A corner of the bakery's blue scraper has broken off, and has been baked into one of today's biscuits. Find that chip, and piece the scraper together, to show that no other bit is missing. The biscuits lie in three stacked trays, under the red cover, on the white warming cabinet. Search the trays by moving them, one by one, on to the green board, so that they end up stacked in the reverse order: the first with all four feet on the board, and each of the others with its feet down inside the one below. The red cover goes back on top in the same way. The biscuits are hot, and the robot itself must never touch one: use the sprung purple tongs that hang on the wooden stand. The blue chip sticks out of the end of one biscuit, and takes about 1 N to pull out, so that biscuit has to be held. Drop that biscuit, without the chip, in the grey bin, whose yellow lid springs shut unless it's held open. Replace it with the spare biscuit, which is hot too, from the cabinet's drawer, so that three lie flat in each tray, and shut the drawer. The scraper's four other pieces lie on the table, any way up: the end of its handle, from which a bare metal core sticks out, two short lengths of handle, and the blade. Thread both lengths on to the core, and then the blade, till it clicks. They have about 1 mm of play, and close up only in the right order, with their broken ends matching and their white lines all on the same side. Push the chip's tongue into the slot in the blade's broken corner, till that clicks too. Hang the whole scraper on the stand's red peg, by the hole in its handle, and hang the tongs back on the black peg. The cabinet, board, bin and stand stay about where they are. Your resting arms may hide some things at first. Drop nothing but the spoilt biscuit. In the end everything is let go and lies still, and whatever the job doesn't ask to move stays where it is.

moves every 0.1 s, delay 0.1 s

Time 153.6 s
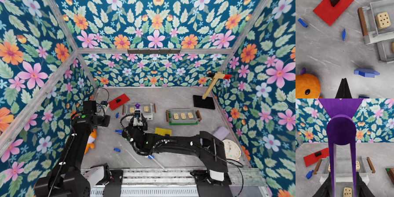C550 R485645341495519598600502505039 L432663338508586550599500485000

R501509524502503499500
R501515521502503499500
R502519517501503499500
R503520513
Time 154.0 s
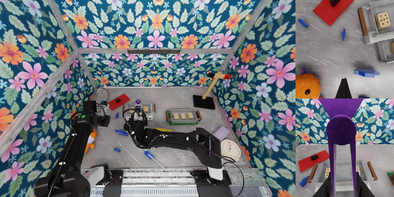C550 R485647348497518598600501503039 L432663338508586550599500485000

R503515508
R504515505
R505517503
R505520503501503498500
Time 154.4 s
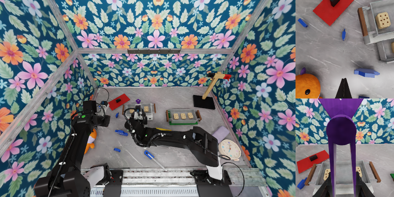C550 R485649351496518598600502503039 L432663338508586550599500485000

R507521502500503497500
R507522502500503497500
R508522501500503497500
R507523501500503498500
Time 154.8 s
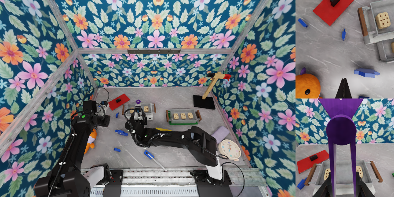C550 R485651351496517598600503504039 L432663338508586550599500485000

R507523501500503497500
R507520501500503497500
R508517501500503497500
R508515501500503497500
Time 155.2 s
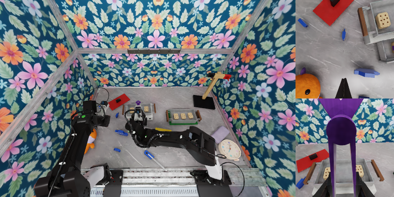C550 R484653351496517598600503504039 L432663338508586550599500485000

R508515501500503497500
R508515501500503497500
R508515501500503497500
R508515500500503497500
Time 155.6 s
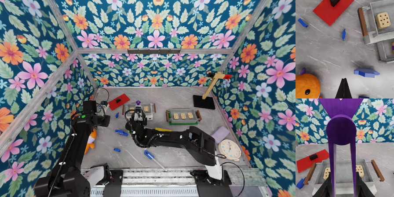C550 R484653351496517598600503504039 L432663338508586550599500485000

R508516500500503497500
R508516500500503497500
R508515501500503497500
R508515501500503497500
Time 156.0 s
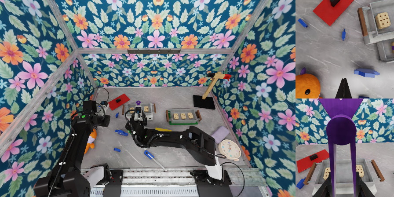C550 R484653351496517598600503504039 L432663338508586550599500484000

R508515501500503496500
R508515500500503496500
R508515500500503496500
R508516500500503497500
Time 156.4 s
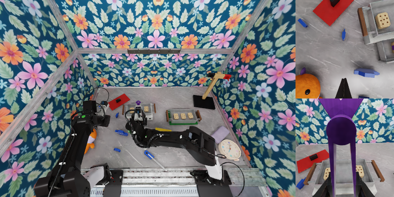C550 R484653351496517599600503504039 L432663338508586550599500484000

R508516500499504497500
R508516500499504497500
R508515500499503497500
R508515501500503497500
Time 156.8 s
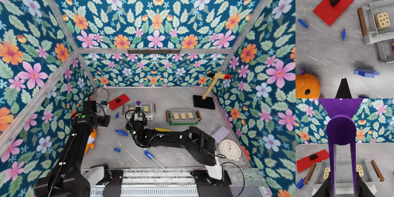C550 R485653351496517598600503504039 L432663338508586550599500484000

R508514501500503497500
R508514501500504497500
R508515500500504497500
R508515500500504497500
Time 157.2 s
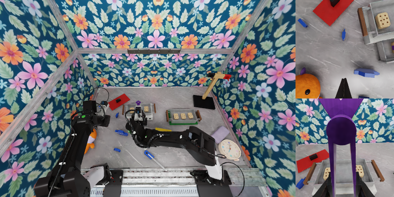C550 R484653351496517598600503504039 L432663338508586550599500484000

R508514500500504497500
R508514501500504497500
R508514501500504497500
R508514500500504497500
R508514500500504497500
R508513500500504497500
R509513500500504497500
R511514500500503497500
R512514500500503497500
R513515500500503497500
R512513501500504498500
R511513501500504499500
R510514501500504499500
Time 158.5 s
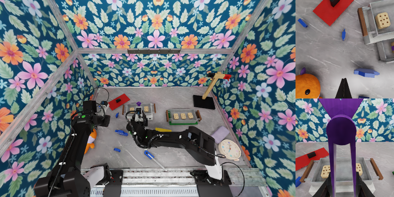C550 R486656351496518598600501504039 L432663338508586550599500484000

R509517501500503499500
R509517501501503499500
R507519500500503499500
R505520500500503498500
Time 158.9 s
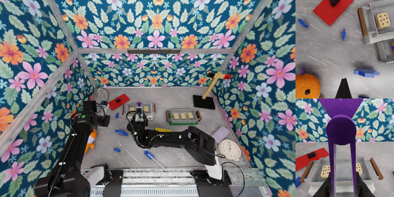C550 R486656351496517598600502504039 L432663338508586550599500484000

R504519499500503498500
R505516499500503498500
R506512499500503499500
R507510500501503499500
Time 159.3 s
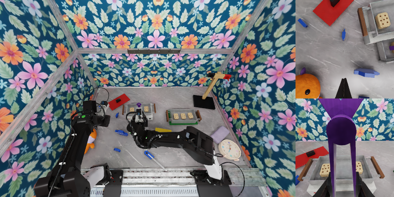C550 R486659351496518598600501504039 L432663338508586550599500484000

R507510500501503499500
R507510500501504499500
R507512500500504498500
R507512500500503498500
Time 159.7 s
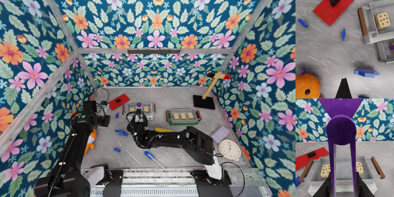C550 R485658351496517598600502504039 L432663338508586550599500484000

R507512500500503498500
R507512500500503498500
R507512500500503498500
R507512500500503498500
R507512500500503498500
R507509500500503498500
R505504500500503499500
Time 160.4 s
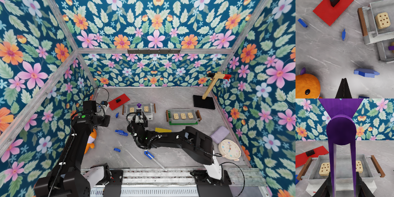C550 R486661351496518598600501504039 L432663338508586550599500484000

R505500500
R504500500
R504500500
R504500500
R505500500
R505501500
R504501500
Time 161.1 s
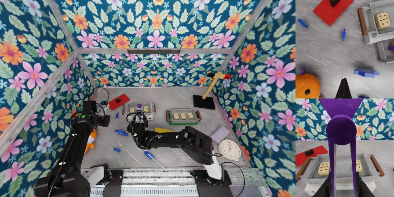C550 R486661351497518598600501503039 L432663338508586550599500484000

R503501500
R503501500
R503501500
R503501500
R503501500
R502501500
hold
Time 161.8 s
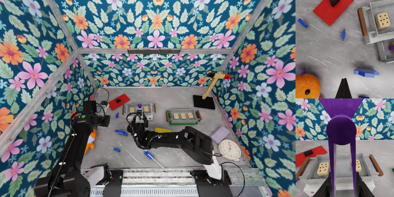C550 R487661351498517598600501502039 L432663338508586550599500484000

hold
hold
R501500500500501500488
R501500500500500500488
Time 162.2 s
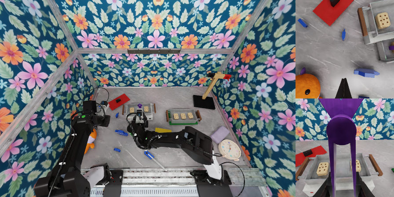C550 R487661351499517598600500501037 L432663338508586550599500484000

R500501500500500500493
R500501500500500499494
R500501500500500499494
R500500500500500499494
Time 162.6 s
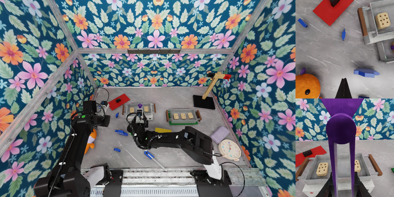C550 R487661351499517599600501501033 L432663338508586550599500484000

R500492499500500498504
R501484498499500497500
R501475499499500496500
R502466499499500497500
R502457498
R502448498
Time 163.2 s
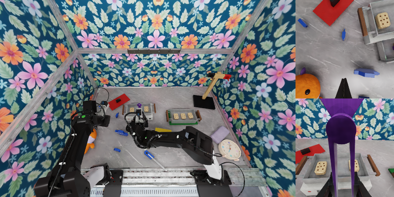C550 R487660351500520598600495501033 L432663338508586550599500484000

R501440499502499504500
R500438499503499506500
R500436508503499506500
R499435516503499506500
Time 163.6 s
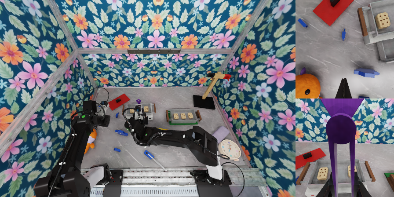C550 R487650352500519598600496501033 L432663338508586550599500484000

R498442528502498504500
R497452536502496503500
R495463538501495501500
R489484538500493500500
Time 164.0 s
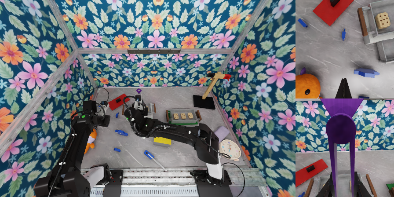C550 R487634361501516599600502499033 L432663338508586550599500484000

R483503538499492498500
R483513533499492497500
R484518524499492498500
R486514517500493500500
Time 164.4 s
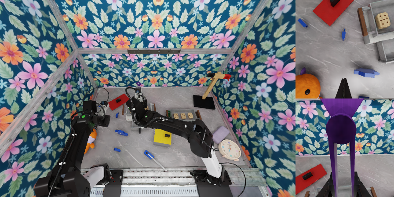C550 R486637373499518598600499501033 L432663338508586550599500484000

R488501510502494503500
R489498505503495504500
R491498502503495505500
R492497501503496504500
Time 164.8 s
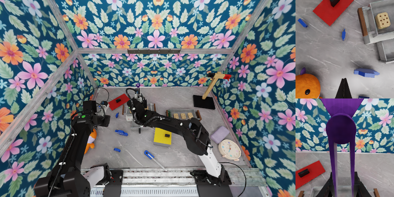C550 R484643376498519598600498503033 L432663338508586550599500484000

R493504501502496503500
R493506501502496502500
R494508500502496502500
R493505500501496501500
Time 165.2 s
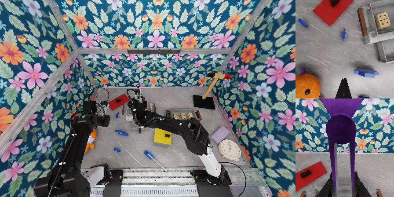C550 R484644376497518598600499504033 L432663338508586550599500484000

R493503500501497502500
R493502501502497502500
R494503501502497502500
R494505500502497502500
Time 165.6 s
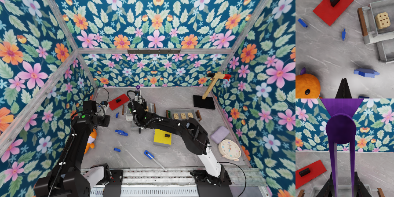C550 R484647376496518598600499504033 L432663338508586550599500484000

R495504500501497502500
R495501500501497502500
R495501500501497501500
R495501500501497501500
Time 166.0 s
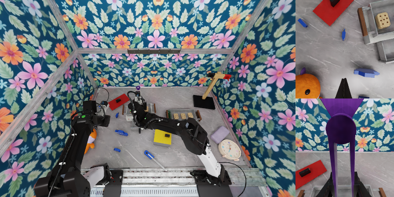C550 R484648376496518598600500504033 L432663338508586550599500484000

R495501500501497501500
R495501500501497501500
R495501500500497500500
R495501500500497500500
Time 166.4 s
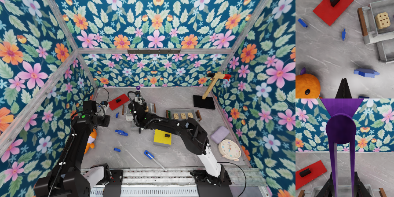C550 R484648376496517598600500504033 L432663338508586550599500484000

R495501500500497500500
R494501500500497500500
R494501500500497500500
R495500500500497500500
R495501500500497500500
R495501500500497500500
R495501500500497500500
R494501500500497500500
R494501500500497500500
R495501500500497500500
R495500500500497500500
R495501500500497500500
R495501500500497500500
R495500500500497500500
R495500500500497500500
R495501500500497500500
R495501500500497500500
R495501500500497500500
R495501500500497500500
R495501500500497500500
R495501500
R497501500
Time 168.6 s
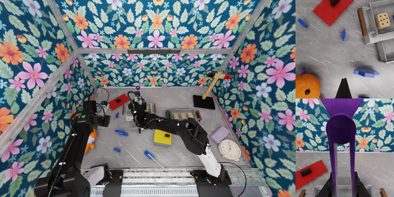C550 R483648376495517598600500505033 L432663338508586550599500484000

R498501500
hold
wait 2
R499501500500500500508
hold
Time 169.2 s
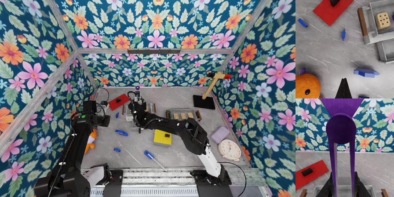C550 R483648376494517598600501506033 L432663338508586550599500484000

hold
hold
hold
R500501500500500500514
hold
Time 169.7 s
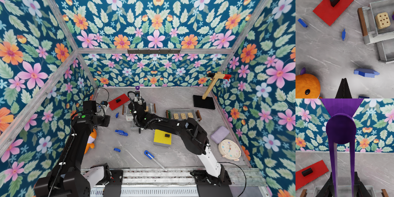C550 R482648376493517598600501507036 L432663338508586550599500484000

R501500500500500500496
R501499500500500500490
R501498499500500500495
hold
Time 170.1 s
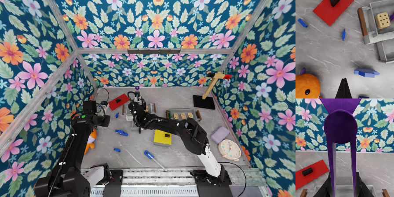C550 R482649376493517598600501507038 L432663338508586550599500484000

hold
R502499500
R502491499499500499500
R502484498498500497500
R502475497498500497500
R503467498498500497500
